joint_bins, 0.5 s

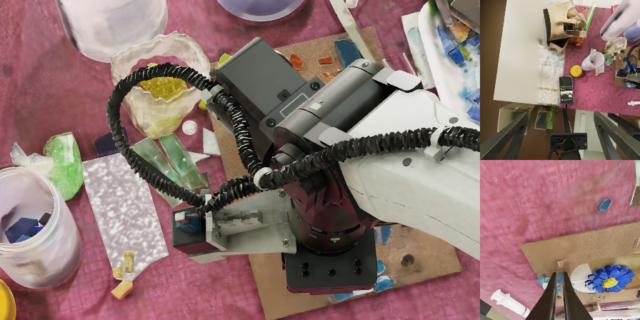R joints 22 116 80 -55 0 -51, 339 -96 20, -1 -1 -100, 95 -31 -1, 10. L joints 12 78 99 -83 6 11, 280 272 306, 47 0 -88, 0 -100 0, 94. Camera 150 46 772, 36 -14 -92, -35 -94 0

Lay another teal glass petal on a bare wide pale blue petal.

127 117 110 134 129 180 16 128 128 128 128 128 128 255
